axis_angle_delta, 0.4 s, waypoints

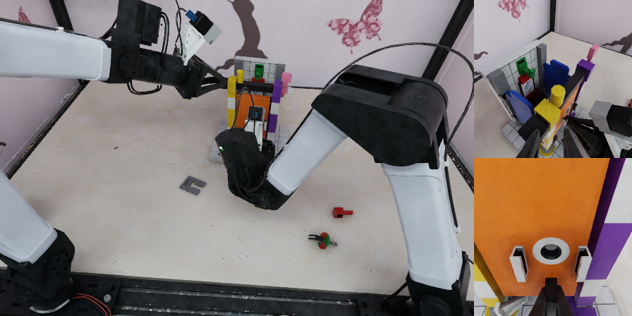R 369 -21 77, 97 -12 -19, -12 -99 0, 10. L 377 66 224, 46 -80 -39, -86 -51 5, 24. Camera -193 5 543, 72 2 -69, 5 -100 3

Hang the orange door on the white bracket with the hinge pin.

right position: 0.0 0.0 0.0; gripper: 0.0
left position: -0.3 -0.2 2.6; rotation: -0.33 -0.88 -0.36 5.6; gripper: 2.5
